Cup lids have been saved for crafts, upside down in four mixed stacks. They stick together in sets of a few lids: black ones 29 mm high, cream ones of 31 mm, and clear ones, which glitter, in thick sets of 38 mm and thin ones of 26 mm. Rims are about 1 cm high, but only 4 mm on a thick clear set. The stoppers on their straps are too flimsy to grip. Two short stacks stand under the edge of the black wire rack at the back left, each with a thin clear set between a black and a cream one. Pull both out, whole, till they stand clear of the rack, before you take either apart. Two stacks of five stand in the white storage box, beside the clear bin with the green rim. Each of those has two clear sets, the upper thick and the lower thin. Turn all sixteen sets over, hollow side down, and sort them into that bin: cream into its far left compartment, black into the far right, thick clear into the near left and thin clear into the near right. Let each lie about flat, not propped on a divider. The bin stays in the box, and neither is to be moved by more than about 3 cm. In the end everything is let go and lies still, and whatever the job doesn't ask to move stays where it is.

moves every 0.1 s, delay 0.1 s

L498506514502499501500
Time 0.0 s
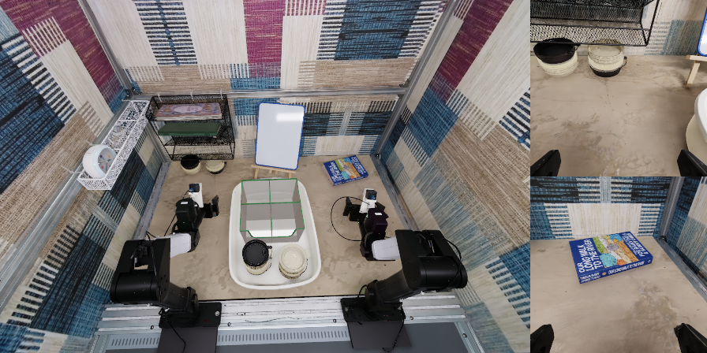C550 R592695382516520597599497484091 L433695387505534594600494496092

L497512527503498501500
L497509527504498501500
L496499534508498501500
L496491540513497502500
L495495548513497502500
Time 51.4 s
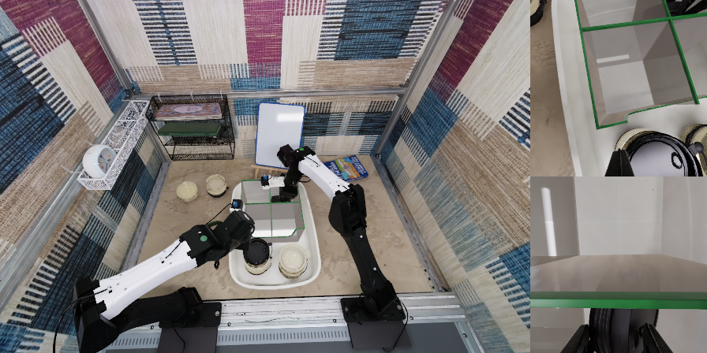C550 R517700386468594492500508600038 L475681342519576563598488485000

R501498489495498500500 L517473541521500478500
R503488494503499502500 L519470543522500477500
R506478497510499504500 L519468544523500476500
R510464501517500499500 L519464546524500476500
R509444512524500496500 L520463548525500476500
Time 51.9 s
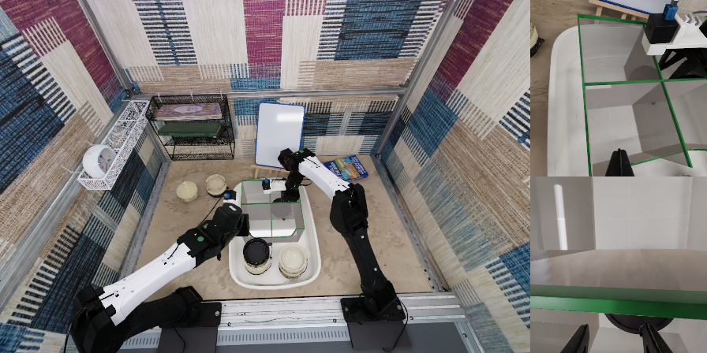C550 R519701383469595489500511599038 L477679355528559576595472487000

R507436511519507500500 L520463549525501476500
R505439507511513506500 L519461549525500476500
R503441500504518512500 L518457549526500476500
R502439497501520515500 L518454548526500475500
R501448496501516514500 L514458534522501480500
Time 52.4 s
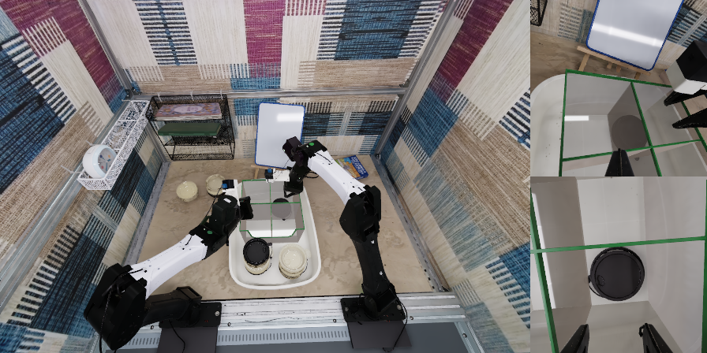C550 R520685385466594506510497599038 L481677374534536587588455484000

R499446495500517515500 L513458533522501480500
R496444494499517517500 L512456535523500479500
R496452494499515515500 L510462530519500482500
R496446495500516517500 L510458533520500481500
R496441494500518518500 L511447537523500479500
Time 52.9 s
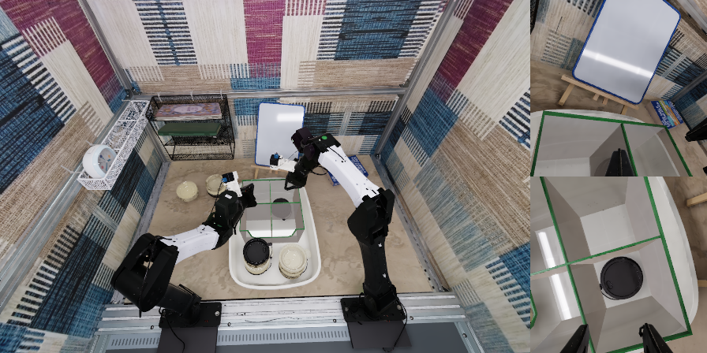C550 R520671384454588511531504595038 L484675388535516592580444479000

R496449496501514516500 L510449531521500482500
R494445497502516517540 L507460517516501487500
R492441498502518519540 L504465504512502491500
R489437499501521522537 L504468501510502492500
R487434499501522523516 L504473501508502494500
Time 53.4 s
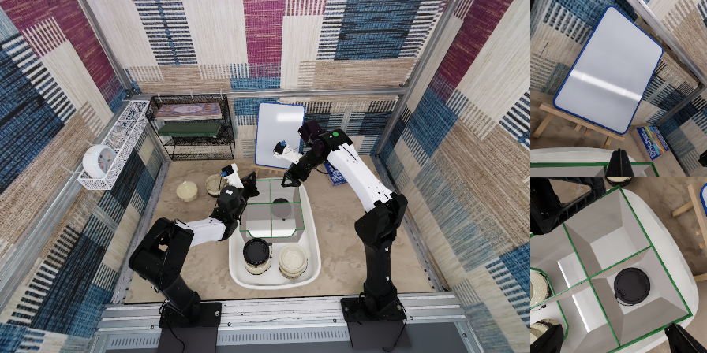C550 R519657382444581518549514586084 L486669396534500594573438473000

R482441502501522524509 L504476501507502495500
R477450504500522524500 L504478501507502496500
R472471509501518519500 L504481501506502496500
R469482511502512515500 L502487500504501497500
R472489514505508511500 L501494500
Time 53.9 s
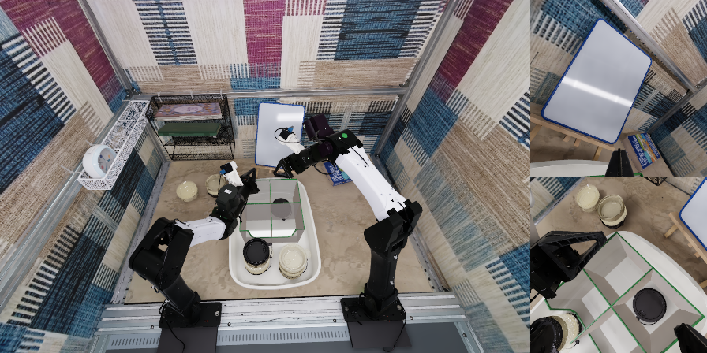C550 R512648383435570529563529572091 L487663397536493593570436468000

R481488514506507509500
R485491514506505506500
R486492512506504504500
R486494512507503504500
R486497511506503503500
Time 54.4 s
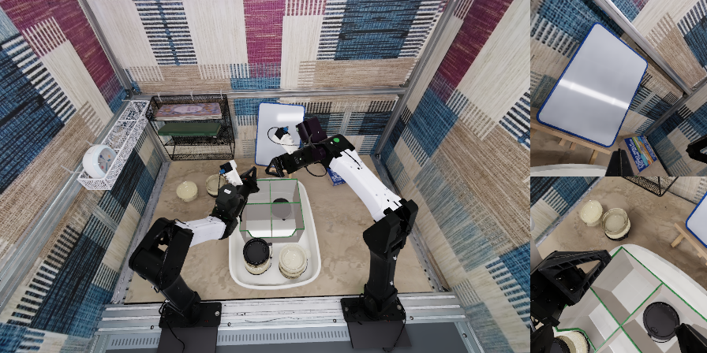C550 R507648385432566532564532569091 L487663397536492593570436468000

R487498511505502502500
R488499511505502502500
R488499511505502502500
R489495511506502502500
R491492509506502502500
